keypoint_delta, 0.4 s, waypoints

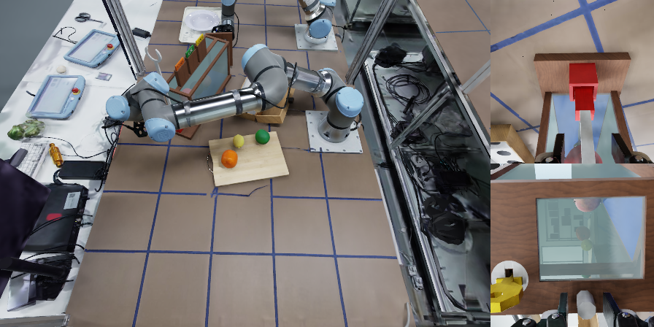R -57 917 1219, 6 0 -100, 0 100 0, 36. L -297 858 704, 24 79 57, -92 0 39, 46. Camera 1017, 3 87 49, 100 -4 0

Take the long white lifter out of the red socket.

R491472546516562500513489504 L500500500496500502504500498
